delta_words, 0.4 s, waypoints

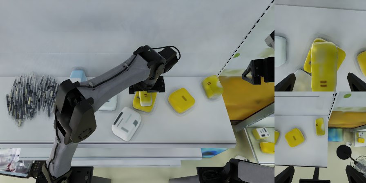R 382 418 291, -3 90 43, 100 2 2, 92. L 32 597 346, -6 97 23, 100 4 9, 92. Camera 715, 0 87 49, 100 0 0

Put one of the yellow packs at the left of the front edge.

L right 1 down 26 near 1 tipaway 1 tipright 1
